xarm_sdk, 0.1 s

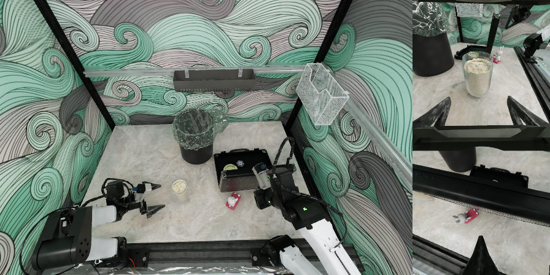R 198 -229 189, 58 24 -78, 36 -93 -2, 0. L 224 174 91, 32 -93 -19, -94 -33 2, 95. Camera -114 -41 868, 65 1 -76, -1 -100 -2
right.set_servo_cartesian([197.7, -229.3, 188.7, -178.7, -38.8, 20.2])
right.set_gripper_position(0)
left.set_servo_cartesian([223.8, 173.5, 90.8, 174.4, -78.8, -65.2])
left.set_gripper_position(849)

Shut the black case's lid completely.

right.set_servo_cartesian([205.6, -230.9, 204.2, -179.5, -44.6, 19.1])
left.set_servo_cartesian([223.7, 173.3, 91.0, 173.8, -78.8, -64.6])
left.set_gripper_position(850)
